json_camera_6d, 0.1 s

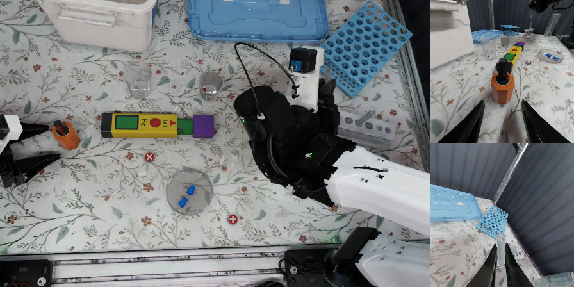R 189 -99 612, 58 -66 48, 78 28 -55, 12. L -313 0 674, 82 -27 51, 45 85 -28, 58. Camera 694, 11 -34 -93
{"right": {"position": [0.189, -0.099, 0.612], "rotation": [-0.232, -0.697, -0.679, 0.784, 0.279, -0.554], "gripper": 0.012}, "left": {"position": [-0.313, 0.000, 0.674], "rotation": [0.355, -0.455, -0.817, 0.450, 0.849, -0.278], "gripper": 0.058}}

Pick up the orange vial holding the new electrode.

{"right": {"position": [0.214, -0.097, 0.626], "rotation": [0.008, -0.593, -0.805, 0.820, 0.465, -0.334], "gripper": 0.000}, "left": {"position": [-0.309, -0.008, 0.667], "rotation": [0.296, -0.420, -0.858, 0.440, 0.857, -0.268], "gripper": 0.058}}
